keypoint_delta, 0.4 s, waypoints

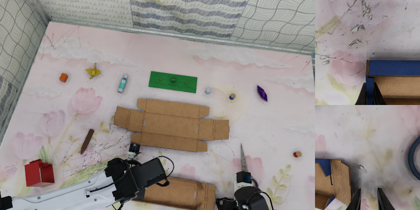R 211 744 -40, -22 92 32, 95 28 -15, 25. L -82 740 13, -5 100 2, 99 5 -15, 8. Camera 767, 1 94 35, 100 -1 0

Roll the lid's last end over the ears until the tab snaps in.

R497501501498497501489497502 L500500500493499501507500499
